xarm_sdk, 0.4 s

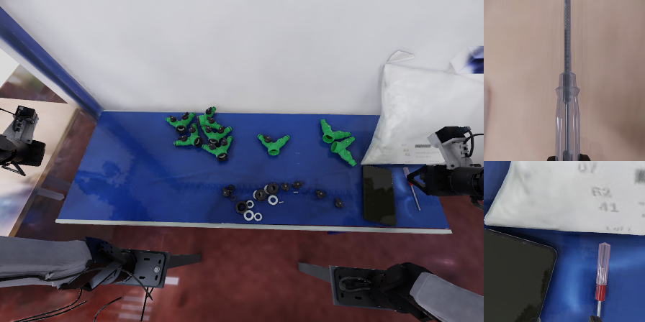R 259 -423 73, 41 8 -91, 12 -99 -4, 32. L 270 649 89, 34 65 -68, 14 -75 -65, 14. Camera 58 -4 548, 42 6 -90, 7 -100 -4
right.set_servo_cartesian([259.1, -422.8, 72.7, -177.6, -24.7, 5.8])
right.set_gripper_position(292)
left.set_servo_cartesian([270.3, 649.4, 88.8, -136.5, -20.2, -7.2])
left.set_gripper_position(128)

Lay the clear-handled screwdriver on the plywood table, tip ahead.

right.set_servo_cartesian([258.5, -443.3, 66.9, -179.0, -21.1, 3.1])
right.set_gripper_position(293)
left.set_servo_cartesian([275.0, 672.2, 75.9, -138.3, -19.3, -7.8])
left.set_gripper_position(73)
